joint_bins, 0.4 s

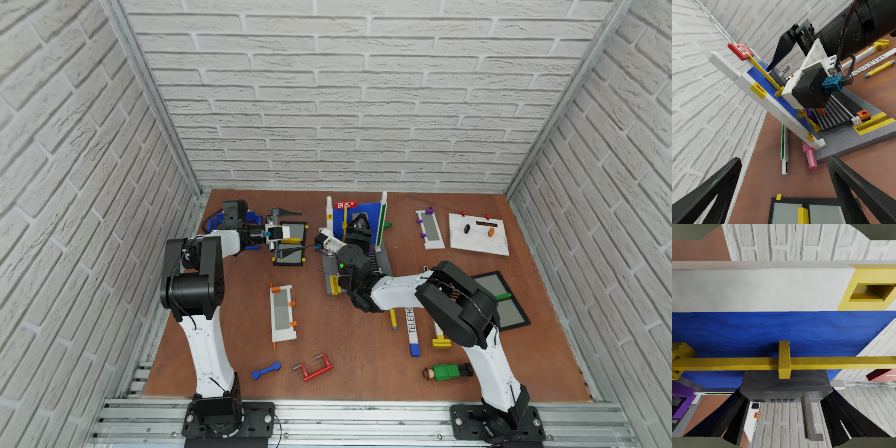R joints 50 127 72 51 61 -87, 454 -4 163, 98 -21 -4, 4 0 100, 68. L joints 4 121 73 1 77 84, 450 174 142, 23 -96 -15, -79 -9 -61, 88. Camera -121 68 897, 62 0 -78, 1 -100 1

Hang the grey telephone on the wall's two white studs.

128 130 124 137 126 126 160 128 128 128 128 128 128 254
